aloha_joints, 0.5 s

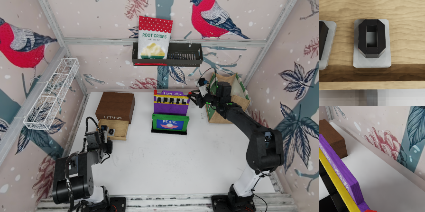R joints 8 102 78 0 -38 -16, 496 -134 251, 62 71 -32, 75 -66 0, 32. L joints 12 84 23 11 12 14, 321 342 26, 65 -6 -75, -9 -100 0, 16. Camera -128 72 919, 63 -3 -78, -2 -100 2
[0.210, 1.467, 0.408, 0.194, 0.205, 0.240, 0.17, 0.138, 1.780, 1.362, -0.001, -0.672, -0.281, 0.35]

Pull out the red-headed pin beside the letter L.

[0.214, 1.438, 0.397, 0.165, 0.214, 0.239, 0.43, 0.140, 1.780, 1.364, -0.006, -0.671, -0.281, 0.35]
